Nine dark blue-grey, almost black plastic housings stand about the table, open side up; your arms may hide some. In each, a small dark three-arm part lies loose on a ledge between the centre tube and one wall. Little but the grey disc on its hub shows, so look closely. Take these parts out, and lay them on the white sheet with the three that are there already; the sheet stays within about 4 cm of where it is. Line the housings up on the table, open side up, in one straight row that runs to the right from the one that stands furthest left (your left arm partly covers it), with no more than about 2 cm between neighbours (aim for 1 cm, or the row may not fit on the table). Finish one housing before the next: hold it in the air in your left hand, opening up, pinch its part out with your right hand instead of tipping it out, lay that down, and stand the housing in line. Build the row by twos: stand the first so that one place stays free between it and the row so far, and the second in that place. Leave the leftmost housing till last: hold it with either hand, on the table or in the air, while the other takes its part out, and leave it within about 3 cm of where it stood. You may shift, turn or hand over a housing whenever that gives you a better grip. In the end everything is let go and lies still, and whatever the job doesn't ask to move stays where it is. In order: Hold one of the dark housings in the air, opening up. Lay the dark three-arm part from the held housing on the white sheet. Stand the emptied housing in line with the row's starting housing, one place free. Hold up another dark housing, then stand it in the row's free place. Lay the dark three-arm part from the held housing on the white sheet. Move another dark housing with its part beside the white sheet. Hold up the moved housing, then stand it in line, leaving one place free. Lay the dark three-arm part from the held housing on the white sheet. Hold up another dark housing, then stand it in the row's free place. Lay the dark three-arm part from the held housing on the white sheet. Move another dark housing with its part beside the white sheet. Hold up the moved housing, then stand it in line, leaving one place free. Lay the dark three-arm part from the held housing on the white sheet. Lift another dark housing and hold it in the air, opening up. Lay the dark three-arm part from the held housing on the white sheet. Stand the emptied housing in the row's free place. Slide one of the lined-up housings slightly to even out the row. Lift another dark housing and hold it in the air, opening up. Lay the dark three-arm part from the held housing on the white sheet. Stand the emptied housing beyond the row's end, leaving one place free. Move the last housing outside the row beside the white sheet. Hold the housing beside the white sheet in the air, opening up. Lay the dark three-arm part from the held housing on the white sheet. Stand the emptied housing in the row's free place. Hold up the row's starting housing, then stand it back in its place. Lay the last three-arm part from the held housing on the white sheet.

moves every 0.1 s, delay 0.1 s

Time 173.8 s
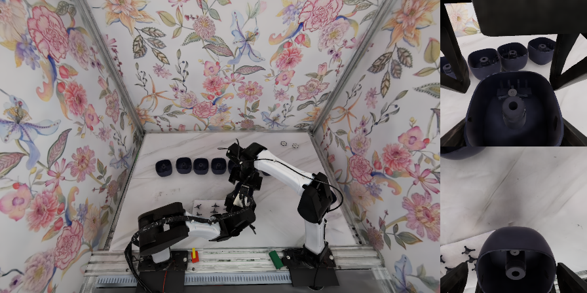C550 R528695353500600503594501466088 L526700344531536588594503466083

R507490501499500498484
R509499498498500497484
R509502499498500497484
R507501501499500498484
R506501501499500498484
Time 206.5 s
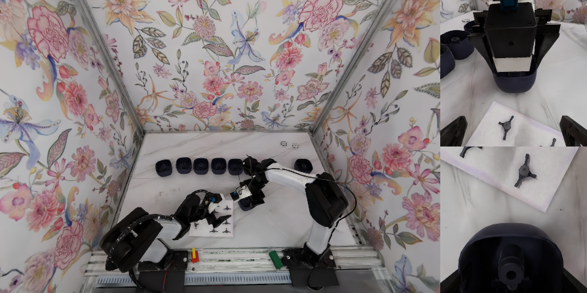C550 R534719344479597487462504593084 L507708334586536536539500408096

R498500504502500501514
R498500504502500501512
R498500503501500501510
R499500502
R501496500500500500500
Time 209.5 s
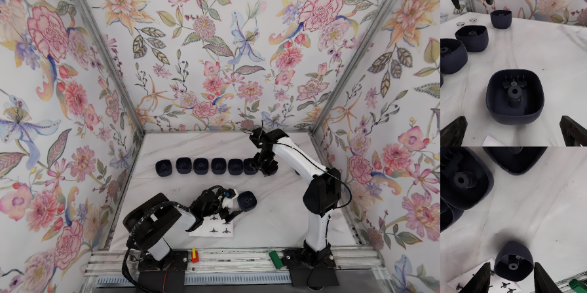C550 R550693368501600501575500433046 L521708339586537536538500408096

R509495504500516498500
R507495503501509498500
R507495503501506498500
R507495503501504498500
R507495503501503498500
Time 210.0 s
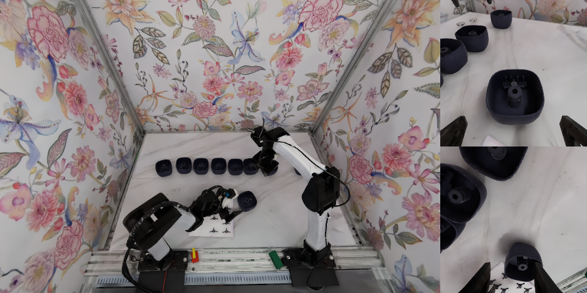C550 R551693368501600500566499425046 L521708339586537536538500408096

R506496503501502498500
R505498503
R504500502
R503500501
R502500501
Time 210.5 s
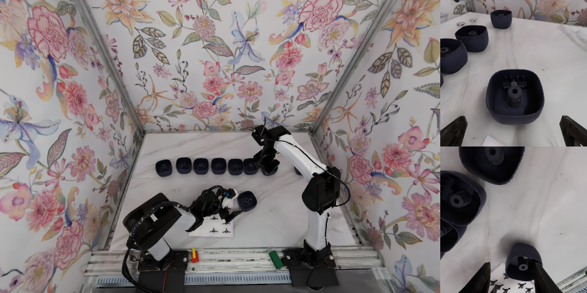C550 R552692369502600500565499424046 L521708339586537536538500408096

hold
hold
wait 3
L503500500500499499500
L505500500501498499500
L511506504
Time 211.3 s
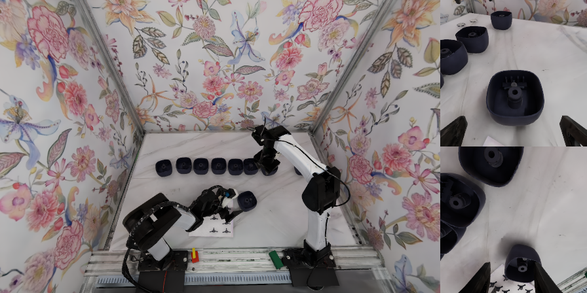C550 R553692369503600501565498424046 L521707340586536537539500408096

L515514507501498499500
L519524511
L519527511499498501500
L516521509
L512515507499499500500
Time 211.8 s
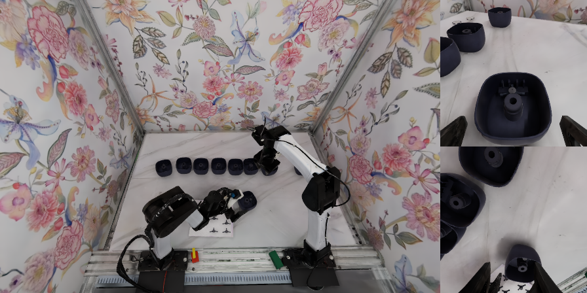C550 R553692369503600501565498424046 L529714342586536536539500408096

L505511504
L501509502
L499509500
L498509500
L498510500
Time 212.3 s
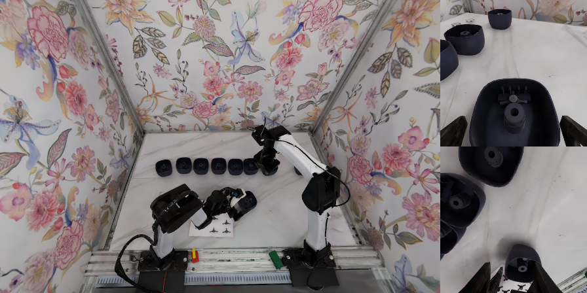C550 R553692369503600501565498424046 L530714343587535536539500408096

L498510499
L498509499
L499506500
L499503500500499501492
L499502499500499501492
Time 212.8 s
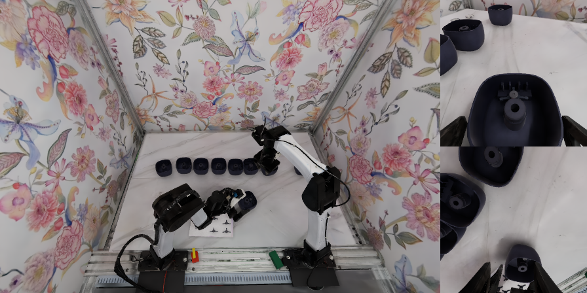C550 R553692369503600501565498424046 L530717343586536537540500408093

L500501499500500500484
L499500499500500500484
R500500499 L499501500500500500486
L499502499500500501487
R497495495499501500500 L498501499499500502492
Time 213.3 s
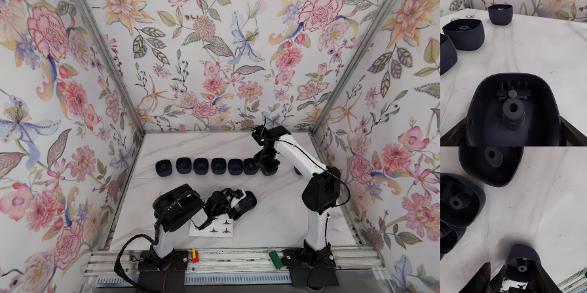C550 R553692369503600501565498424046 L530717343586536537540500408083

R494490490499502500500 L496499499498499503492
R476481477499503500500 L493484502497495504492
R461475464499503500500 L490469504497491504490
R447482454500502500500 L486456508499481502490
R444493451500501501500 L483452510501473500490
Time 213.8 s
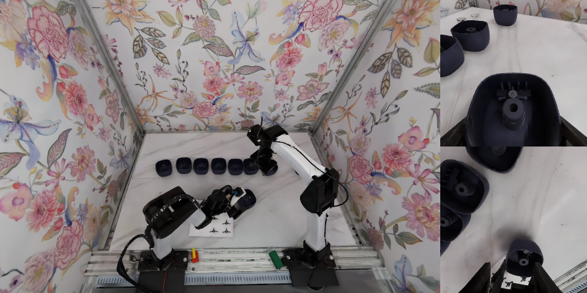C550 R542686363502600502565500424046 L529708344582537543546500411083

R463509462 L486470507500476501490
R480518475499503500500 L488485507499480501490
R494515486500503500500 L490498508498486502490
R500506494501503501500 L492498507499491501490
R500498496502502502500 L495494506500495500490
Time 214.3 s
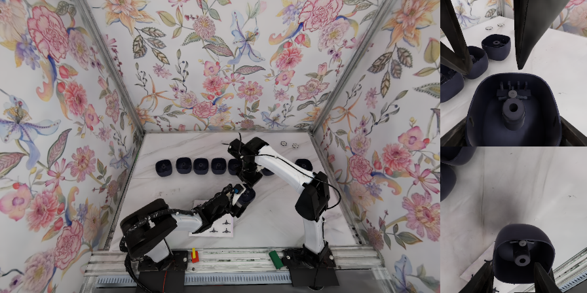C550 R532694353505600499565496425046 L526702344572538558563501422083

R501494496502502502500 L498492504501497499490
R502493495502501502500 L499491503
R502492494 L500490503
R503492494 L500490502
R503492494 L501491502
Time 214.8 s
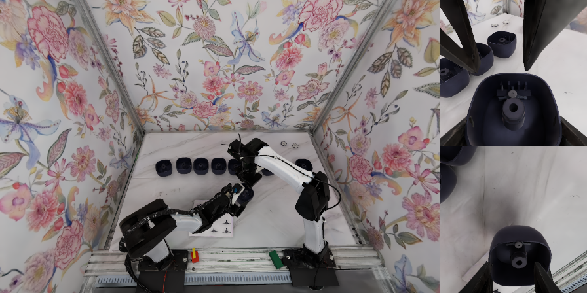C550 R531694353504600500565497424046 L525701345570538560565501424083

R502493496 L502494501
R501496497 L502498501
L501500500
R500502499
hold
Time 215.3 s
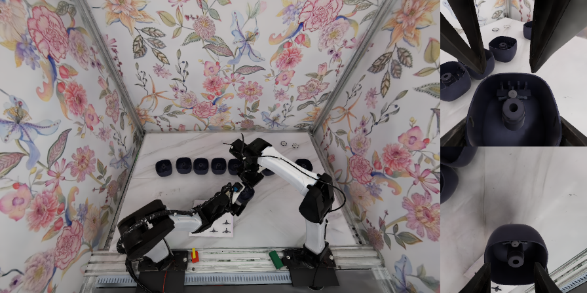C550 R532692352503600501564499423046 L525699345570537561565501424083

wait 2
R495503499501500503500
R491504499502500506500
R490511496503500509500
R487514494504500511500
R490518496504500508500
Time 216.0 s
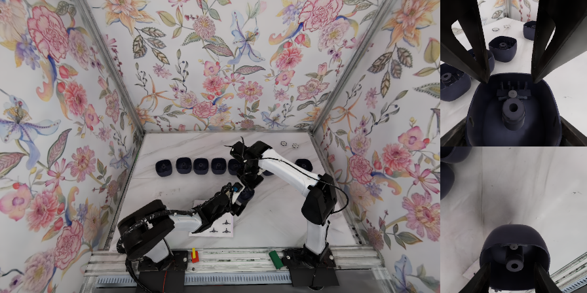C550 R532696349499600501564501423046 L525699345570537561565501424083

R490519500503500506500
R492514504502500504500
R494509503
R495503503
R497501502
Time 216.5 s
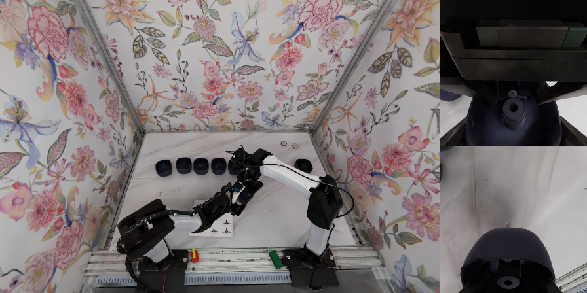C550 R531702348496600502564504423046 L525699345570537561565501424083

R497500501
R498500501
hold
hold
hold
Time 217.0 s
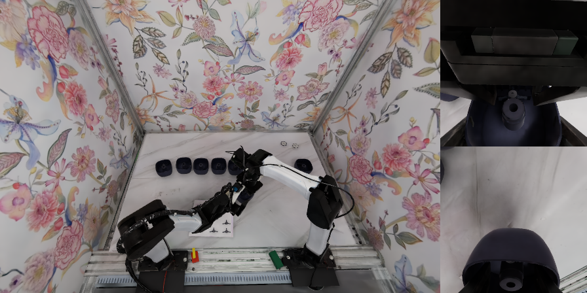C550 R531702349495600503564505423046 L525699345570537561565501424083

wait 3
R500501500499500499500
R499503500
R500508500498500497500
R500512500497500497500
R500512501497500497500
R499512500497500497500
R500512500497500496500
R500511500497500497500
R500510501498500497500
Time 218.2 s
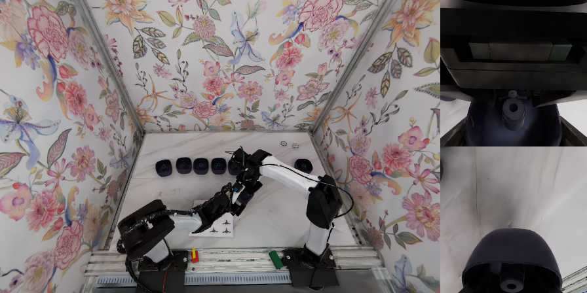C550 R530703349495600502564504423046 L525699345570537561565501424083

R499510501498500497500
R499508501
R499504501
R499499502
R499497502 L500497500
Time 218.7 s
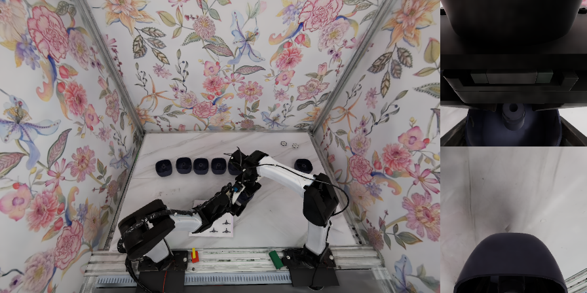C550 R530706349498600500564501423046 L525700345570537561565501424083

R500498502501500500492 L500497500
R500499501501500500492 L500498500
R501500500500500500485 L500497500
R501500500500500500489 L500498500
R501500500500500500493 L500498500
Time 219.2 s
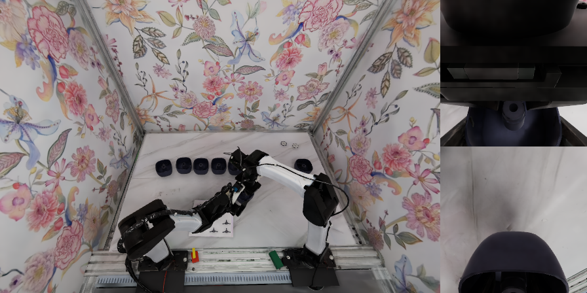C550 R530705349497600500564502423036 L525700345570537561565501424083

R501500500500500500493 L500498500
R502498499500500499493 L500498500
R502497498 L500498500
R503489497499500499490 L500498500
R504481497 L500498500
R504471497
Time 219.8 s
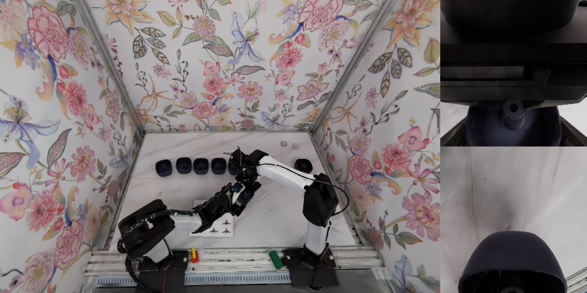C550 R530703349498600500564501423026 L525700345570537561565501424083

R504467498
R500500500500500500500
R500500500
R502506498
hold
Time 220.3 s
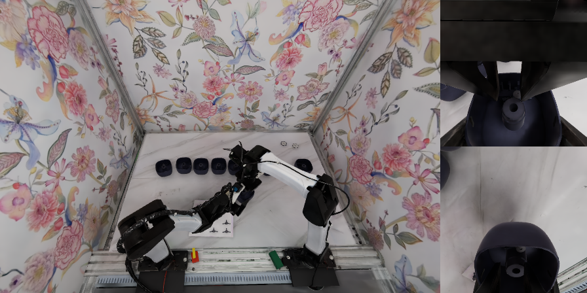C550 R530699350498600501564502423026 L525699345570537561565501424083

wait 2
R502497499499501500493
R504495498499503500493
R508490498498506501500
R511485498497510502500
R509485499498509504500
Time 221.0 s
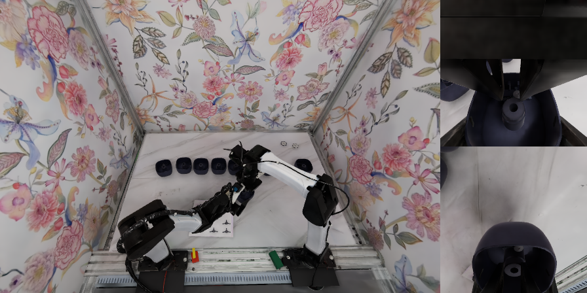C550 R530698349499600499561500421019 L525699345570536561565501424083

R507487501499507505500
R503495500501504505500
R501501499503502506500
R501506498503502506500
R501508498502501505500
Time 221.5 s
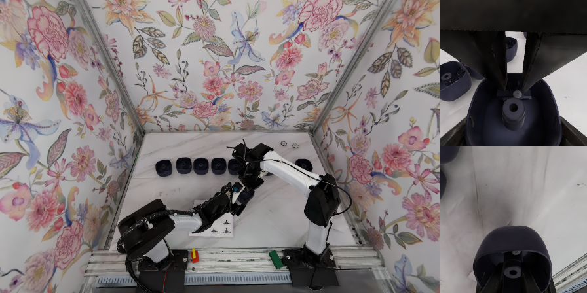C550 R533699349497600499557501418019 L525699345570536561565501424083

R499503500502501505500
R499499500502501505500
R500496499501501505500
R500495498501501504500
R501495498501501504500
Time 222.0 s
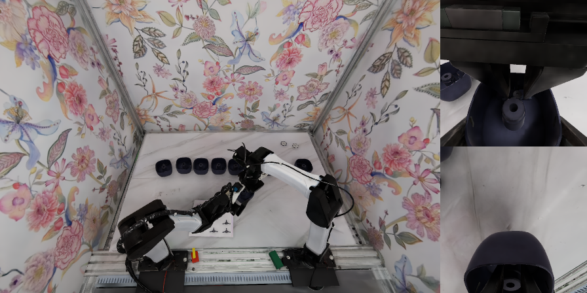C550 R532701350496600500557503418019 L525699345570536561565501424083

R501495498501501503500
R501495498500501503500
R501495499500501503500
R501497499
hold
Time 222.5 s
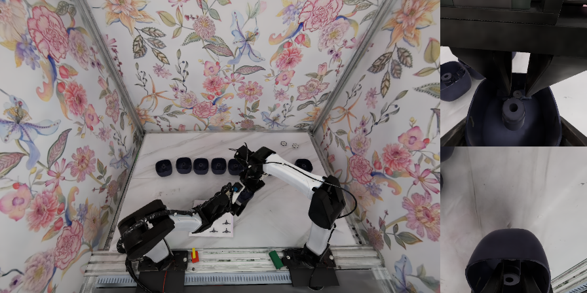C550 R533699349493600501556504417019 L525699345570536561565501424083

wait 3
R500501501
R500501502
R500501502
R500501502
R500501502
R500501502
R500501502
R500501502
hold
hold
R499501501
R499502501
R499505501499500499500
R499508501498500498500
R499511501498500498500
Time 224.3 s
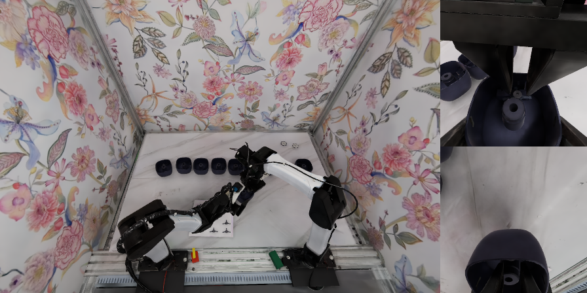C550 R533701349494600500556503417019 L525699345570537561565501424083

R499510501498500498500
R499507501
R500505500
R500503500
R500502500
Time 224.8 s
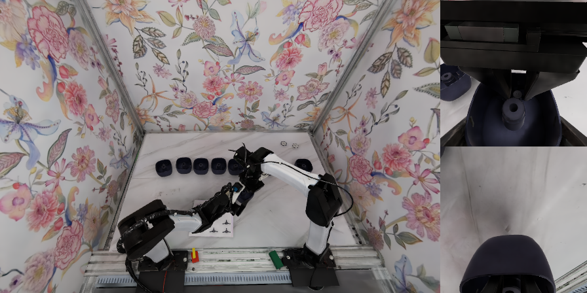C550 R533703350495600498556501417019 L525699345570537561565501424083

R501502499
R501502499
R501502499
R501502499
R501502499
R501502499
R501502499
R501502499
R501502499
R501502499
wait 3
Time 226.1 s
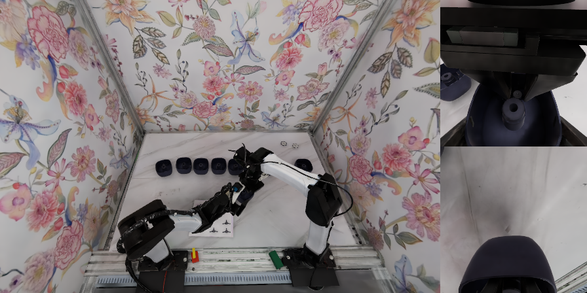C550 R533703350495600498556501417019 L525699345570537561565501424083

hold
R500500500500500499492
R500500500500500499492
R500500500500500499489
R500499500500500500491
R500498500500500500492
R500498500500500500495
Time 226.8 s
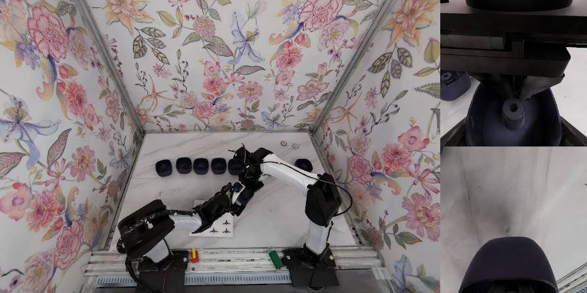C550 R533704350495600498556501417010 L525700345570537561565501424083

R500498500500500500495
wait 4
R501497499
R501496499499500499491
R502487498
R503480497
R503473497
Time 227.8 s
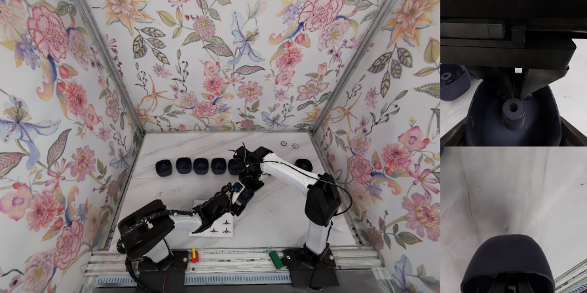C550 R533701350496600497556500417010 L525700345570537561565501424083

R503470497
R505472500
R507478501500499500491
R508490501
R507497501
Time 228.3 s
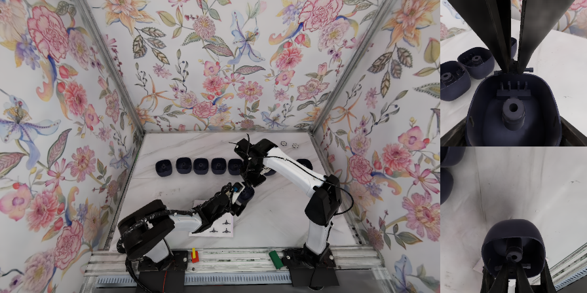C550 R533691350495600498555501417010 L525700345570537561565501424083

R504499501
R501499501
R501499502
R500499502
R500499502
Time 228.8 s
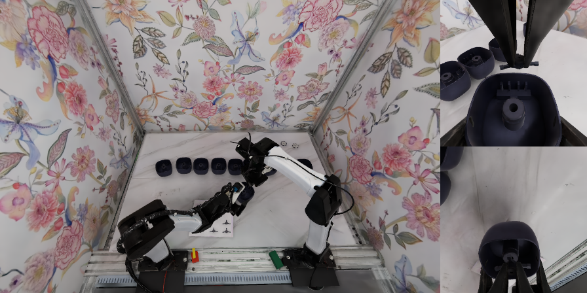C550 R535691350496600497556500417010 L525700345570537561565501424083

hold
hold
hold
R500503500 L498500502500502500490
R500505500 L496500504500503500490
R499505501 L481500518501504499490
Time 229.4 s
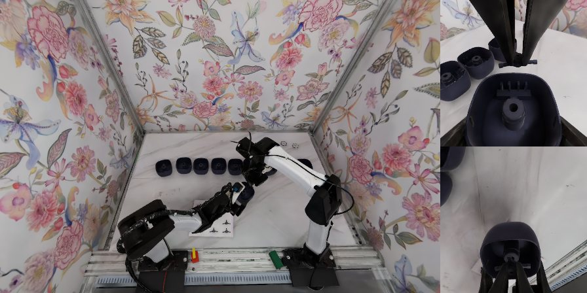C550 R535691351496600498556500417010 L525700345571537560564501424083

R498505502501500501491 L467500531502505499490
R494516501502497501491 L445507538503505498490
R491528500502494501491 L435512535505507498490
R480541489503481500491 L432523520504508499490
R468546481504469499491 L436531508503508500490
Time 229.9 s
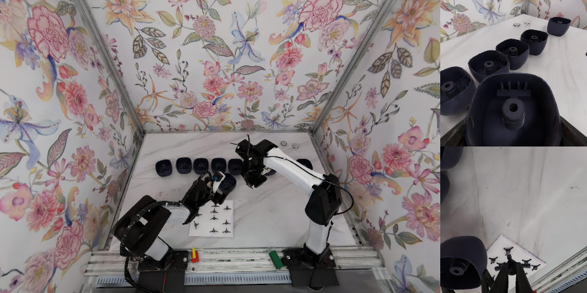C550 R534697350497600497560500420010 L498705362567537564569500428083

R452549469505456499491 L456529498502508500490
R443550464506448499491 L472521496501507500490
R443552463506447499491 L491506497503507499490
R446551464506448500491 L501499497504507499490
R460542471504460500491 L504500497502505499490
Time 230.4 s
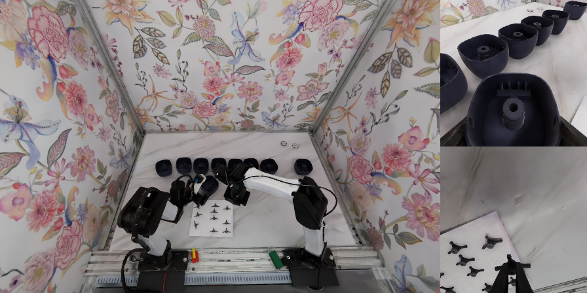C550 R515717334501600499596498470010 L484713362568537563568499426083

R471533478503470500491 L503503497501504499490
R484519489503483500491 L501504497
R493511496502491501491 L501504497
R498506499502496501491 L500505498
R500505499 L501505500
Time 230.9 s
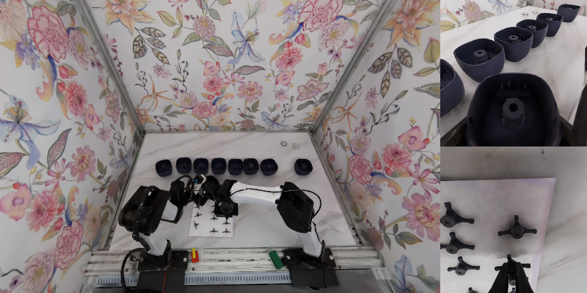C550 R508724328501600501600499496010 L485713362571536561566499425083

R501505498 L500510500
R501504498 L500512499
R501503498500499500514 L500509499
R500501499500500500514 L500503500
R500500500500500500512 L500500501501500500515
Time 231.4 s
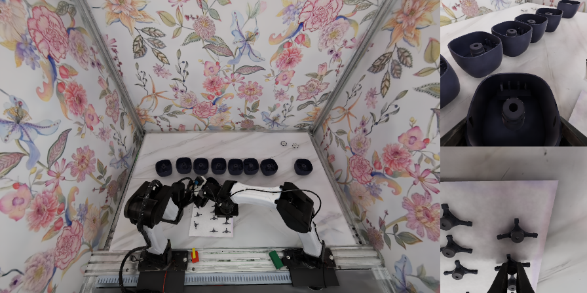C550 R508725328502600502600498496022 L485716361571536561565499424083

L500500501500500500515
R506496501 L500502500499500500511
R511492503500499499500 L499504499
R530474513499499498500 L499504497496500501500
R547454524 L498504496494500502500
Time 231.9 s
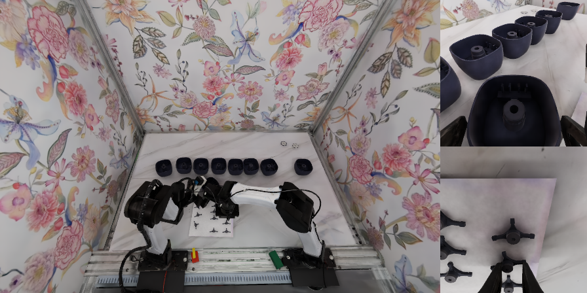C550 R510726328504600501600496498022 L485716362571536561565500424096

R567432537500501500500 L495490495492498503500
R579420541500501500500 L493475496491496503500
R582426541501500499512 L475457504492486504500
R581434541501499499512 L458454511490475506500
R578454542501498499518 L431468517486460507500
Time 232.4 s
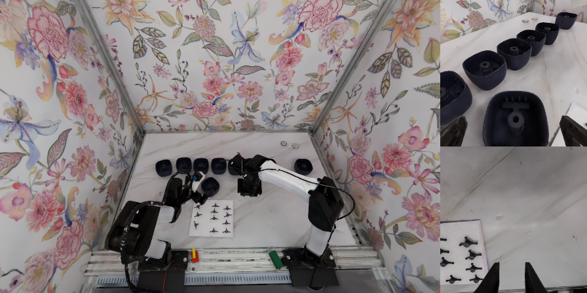C550 R539701349501600503599499489034 L481698363566534567571503430096

R578469542501497500512 L415483520483451506500
R578482541501497500506 L405504520479446504500
R576486542501498501500 L403511519480445503500
R563488539502498501500 L421510514484454502500
R552492535502498501500 L437505511489463501500
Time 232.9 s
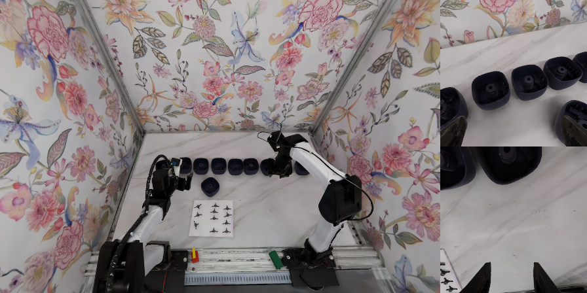C550 R573694368502600505598499481045 L450691371517547587598501481096

R531497522 L461503506493476500500
R514498512500497501500 L477501503496485500500
R497496506501496501500 L487498501498491500500
R489496504502496501500 L492496501498494500500
R467500501504491502505 L493496501499495500500
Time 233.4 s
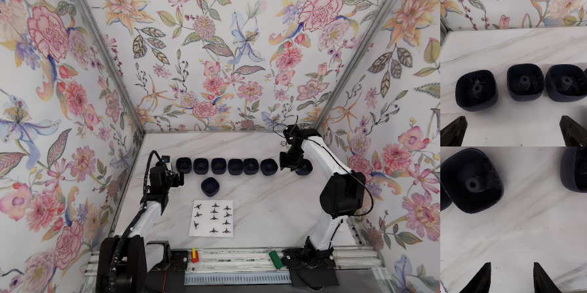C550 R581694373502600505598499482045 L442693372502552586600501497096

R445504498505485502505 L494496502499496500500
R422510492507478502540 L495497501499497500500
R410512488508476502540 L497498501
R407512488509475503529 L498500500
R407511491509476504509
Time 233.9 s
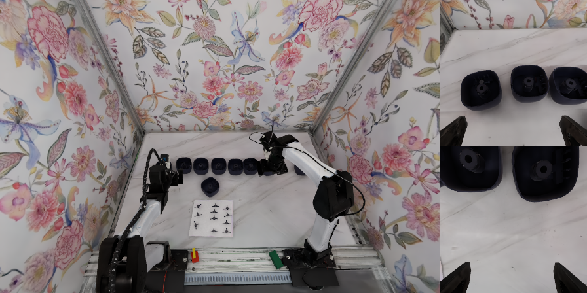C550 R552699367500600510599498514092 L440692373499552585600501500096

R408515492508476505500
R407518492507476504500
R404514493508475506500
R402510494508474507500
R411507495507477507500
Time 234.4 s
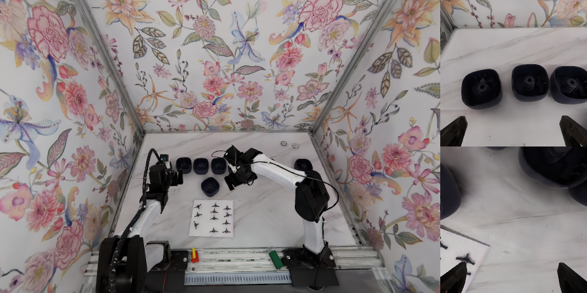C550 R516708359494599514588499548095 L440692373499553585600501501096

R420507495506479507500
R446503497504486505500
R466500500503492504500
R482496502502497504500
R489495503501499504500
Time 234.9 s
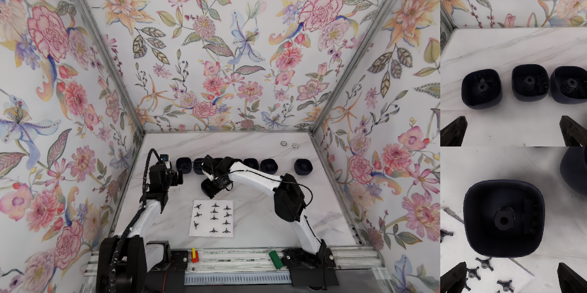C550 R496712356487598517577499564095 L440692373499553585600501501096

R491496504501499503500
R491496504501499503500
R491495504501499503500
R492496504501500503500
R493497503
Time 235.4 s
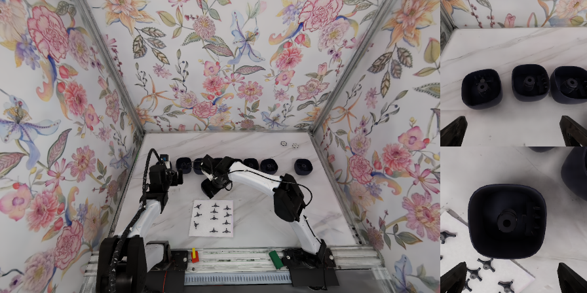C550 R495711357486597518576499565095 L440692373499553585600501501096

R496499501
R497500500
R498500500
hold
R496502498500501502500 L493505508508496500500
R495505497500502502500 L486510515514492501500
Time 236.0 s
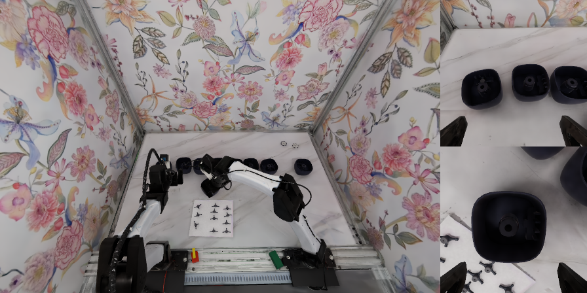C550 R494711358485597519576499565095 L440692373499552586600501501096

R496515497 L470525520518484501500
R500526496 L457531522520477501500
R501531497498501498500 L460524519517479502500
R500528499498500497500 L470512514515483502500
R492518508 L483490510514490502500
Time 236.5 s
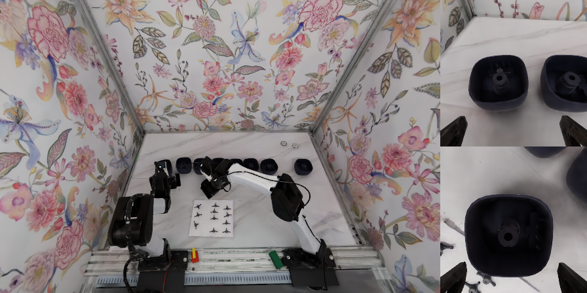C550 R493717358485597519577500563095 L429712379480546587598503521096

R487510514 L491485505511494501500
R485501517 L495488500507496501500
R489497513499500500500 L497494497504497500500
R499499504 L498498496
R505502500498500497500 L499501495
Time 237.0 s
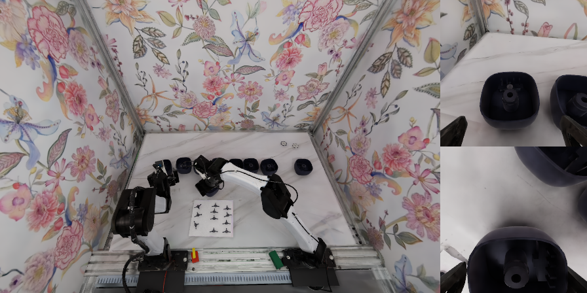C550 R485719364482596520577501564095 L427708381476537590597502525096

R509504497497500497500 L499502496
R508504497498500497500 L500502497
R507503497498500497500
R507503498498500497500
R506503498498500498492
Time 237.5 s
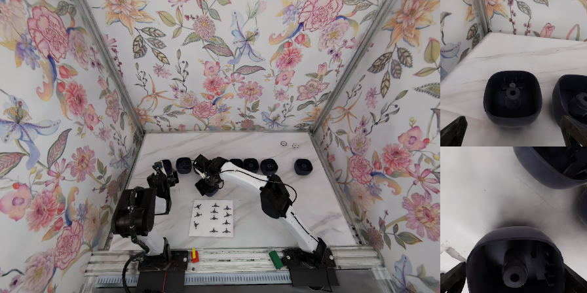C550 R486719364484597519577501564095 L426708380475536590596501527096

R504502499499500499492
R502501500499500499484
R502501499500500499484
R501501498500500499484
R502501498499500499492
